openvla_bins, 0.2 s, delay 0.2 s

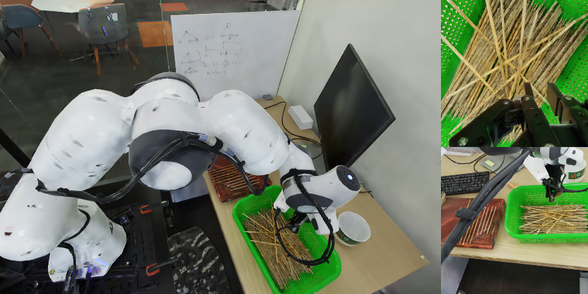R 257 281 786, -17 60 78, 58 -58 57, 24. Camera 875, 6 -67 -74

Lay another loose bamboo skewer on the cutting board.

134 144 119 127 135 139 69
